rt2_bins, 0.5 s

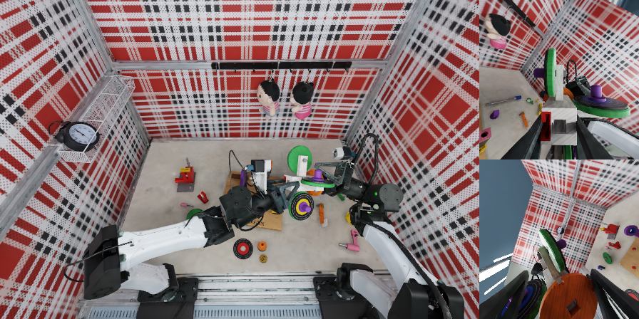R 249 -166 371, 37 91 17, 33 4 -94, 92. L 208 -91 372, 53 -85 6, -66 -37 65, 40. Camera -126 56 880, 64 0 -77, -1 -100 0

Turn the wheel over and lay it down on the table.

0 128 127 128 128 128 128 6 129 128 127 129 128 128 255
